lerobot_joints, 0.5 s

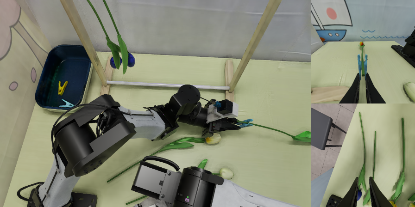R joints 77 92 67 -56 -10 -38, 40 1 91, -15 18 -97, 90 43 -6, 25. L joints -49 130 66 48 44 10, 263 -176 69, -8 -98 -20, -100 7 2, 14. Camera 60 -2 715, 36 9 -93, 10 -99 -6
{"right_j1.pos": 77.0, "right_j2.pos": 92.2, "right_j3.pos": 66.8, "right_j4.pos": -56.4, "right_j5.pos": -10.3, "right_j6.pos": -37.8, "right_grip.pos": 27, "left_j1.pos": -49.3, "left_j2.pos": 130.1, "left_j3.pos": 66.2, "left_j4.pos": 48.0, "left_j5.pos": 44.1, "left_j6.pos": 9.7, "left_grip.pos": 15}

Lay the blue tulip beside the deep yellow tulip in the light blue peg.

{"right_j1.pos": 83.6, "right_j2.pos": 99.8, "right_j3.pos": 71.9, "right_j4.pos": -50.6, "right_j5.pos": -8.3, "right_j6.pos": -33.5, "right_grip.pos": 28, "left_j1.pos": -49.3, "left_j2.pos": 130.1, "left_j3.pos": 66.2, "left_j4.pos": 48.0, "left_j5.pos": 44.1, "left_j6.pos": 9.7, "left_grip.pos": 8}
